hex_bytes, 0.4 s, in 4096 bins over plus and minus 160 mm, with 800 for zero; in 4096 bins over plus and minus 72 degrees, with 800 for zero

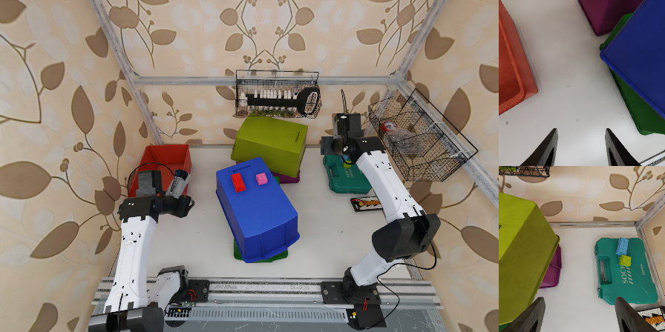R 318 583 597, 8 67 73, 100 -4 -6, 67. L -231 659 389, 27 79 55, 93 -8 -36, 46. Camera 888, -1 76 65, 100 1 0

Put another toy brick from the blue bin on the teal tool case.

7193764F38A280C79146774C9687AE884A1F528804
